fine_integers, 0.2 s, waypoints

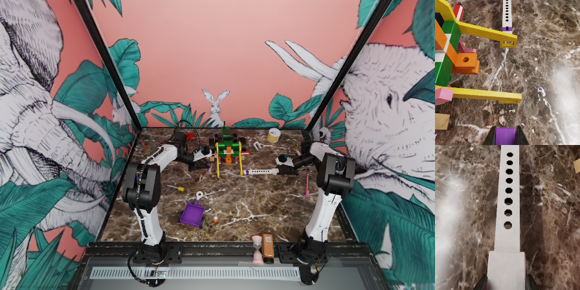R 381 -276 53, -2 72 -70, 100 4 2, 30. L 368 109 124, 3 -81 -59, -100 -3 0, 15. Camera -118 71 880, 63 -2 -77, 0 -100 2
38091,-27571,5312,-17042,-17979,-7418,2981,36753,10872,12413,16851,-16308,8591,1519

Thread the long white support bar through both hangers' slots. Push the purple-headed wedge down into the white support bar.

38047,-27563,5361,-16972,-18011,-7339,0,36022,9693,14568,16183,-15673,9552,0
